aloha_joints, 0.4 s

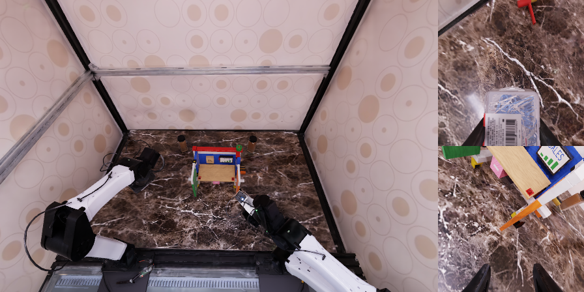R joints 41 33 26 -33 14 -22, 198 -181 141, 71 31 -63, 65 -64 42, 46. L joints -17 83 62 -59 -28 -66, 289 300 135, 28 40 -87, 79 -61 -2, 49. Camera -121 -72 885, 64 2 -77, 2 -100 -1
[-0.305, 1.454, 1.091, -1.029, -0.491, -1.150, 0.52, 0.720, 0.574, 0.453, -0.582, 0.243, -0.381, 0.49]

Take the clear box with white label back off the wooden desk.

[-0.300, 1.514, 0.885, -0.751, -0.491, -1.153, 0.06, 1.004, 0.660, 0.472, -0.561, 0.614, 0.042, 0.49]
